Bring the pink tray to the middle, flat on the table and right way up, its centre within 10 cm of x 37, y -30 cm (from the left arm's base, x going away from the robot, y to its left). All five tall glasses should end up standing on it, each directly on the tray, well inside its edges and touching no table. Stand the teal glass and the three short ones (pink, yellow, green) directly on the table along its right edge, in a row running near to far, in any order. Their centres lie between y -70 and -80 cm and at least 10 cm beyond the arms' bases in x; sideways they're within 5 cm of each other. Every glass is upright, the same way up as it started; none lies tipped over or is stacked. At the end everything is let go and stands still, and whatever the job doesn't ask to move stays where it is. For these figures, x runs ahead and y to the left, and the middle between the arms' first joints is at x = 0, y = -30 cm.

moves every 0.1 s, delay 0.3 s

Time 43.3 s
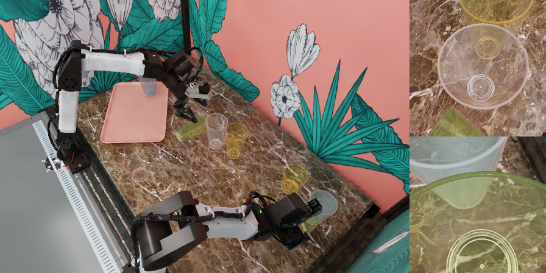C551 R571704329565572524536499407077 L498685424563572471459499409090

hold
hold
hold
hold
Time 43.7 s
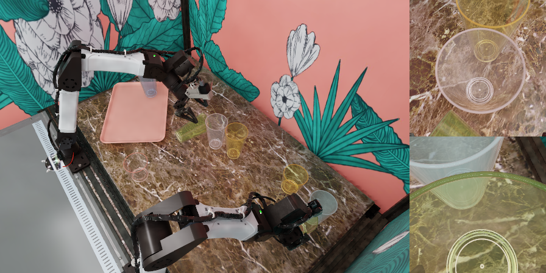C551 R572704328565572524535499407077 L499685424564571470458499409090

L506504497
L511508493
L522518488
L529526486
R498508500 L532530488
R497517500 L533531492501497500500
R495525500 L527523497501496499500
R496530501 L522515500501496499500
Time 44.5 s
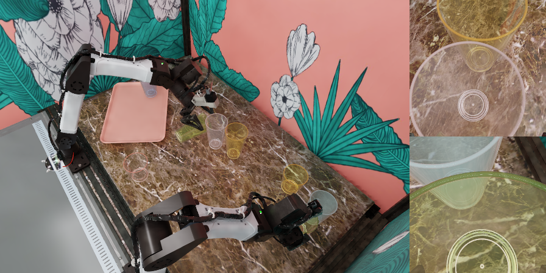C551 R572704328565572524535499406077 L505692418562571467455498411090

R498525501 L513505503502495499500
R500518502 L508498506502495498500
R502508502500500498515 L504496507502496499500
R503504502500500498515 L502497507502496499500
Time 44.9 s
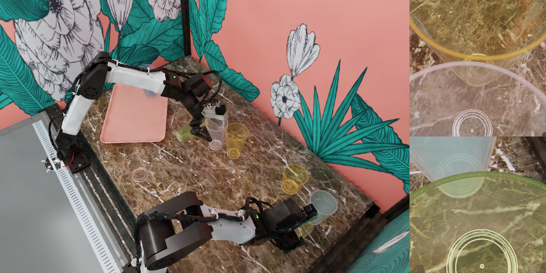C551 R570710328565573524535499406077 L512701415561572466455497411090

R501505501500500499512 L501498506502496500500
R498508500 L501498506502496500500
R496510500 L500498505501497500500
R496511499499499503500 L500498504
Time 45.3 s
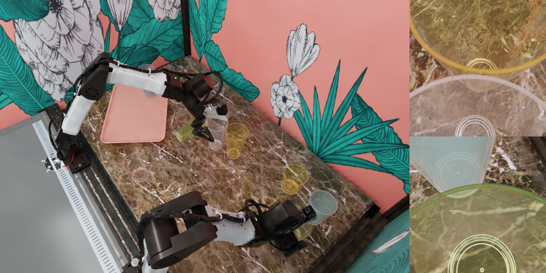C551 R571711328567570524535499406090 L514701415562571467455498411090

R496511499499500503500 L500498502500499500472
R497509499499500503500 L499498501500500500472
R497505501 L499497501500500500483
R499502500 L499498501500500500485
